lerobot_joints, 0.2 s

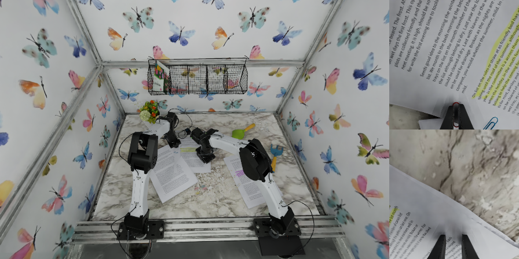R joints 42 135 108 -59 0 96, 345 4 16, 4 5 -100, -81 -58 -6, 20. L joints -13 132 103 -55 10 50, 445 171 26, 7 -19 -98, -91 -42 1, 7. Camera -122 73 873, 63 -2 -77, -2 -100 0
{"right_j1.pos": 41.6, "right_j2.pos": 135.1, "right_j3.pos": 107.7, "right_j4.pos": -59.5, "right_j5.pos": 0.1, "right_j6.pos": 95.8, "right_grip.pos": 22, "left_j1.pos": -13.4, "left_j2.pos": 131.6, "left_j3.pos": 103.2, "left_j4.pos": -55.0, "left_j5.pos": 10.3, "left_j6.pos": 50.5, "left_grip.pos": 7}

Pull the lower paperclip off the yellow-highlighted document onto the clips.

{"right_j1.pos": 41.5, "right_j2.pos": 136.2, "right_j3.pos": 107.0, "right_j4.pos": -61.9, "right_j5.pos": 0.3, "right_j6.pos": 95.8, "right_grip.pos": 21, "left_j1.pos": -13.4, "left_j2.pos": 131.6, "left_j3.pos": 102.9, "left_j4.pos": -54.4, "left_j5.pos": 10.9, "left_j6.pos": 50.3, "left_grip.pos": 6}
